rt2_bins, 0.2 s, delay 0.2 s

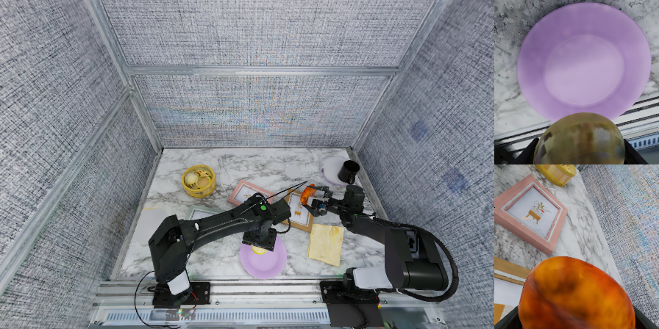R 336 -193 134, 58 76 -29, 68 -25 69, 81. L 135 20 131, -4 -6 -100, -29 -95 7, 61. Camera -125 71 886, 65 -1 -76, -1 -100 0

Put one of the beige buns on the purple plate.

0 134 115 131 114 88 129 46 127 128 119 128 128 128 100
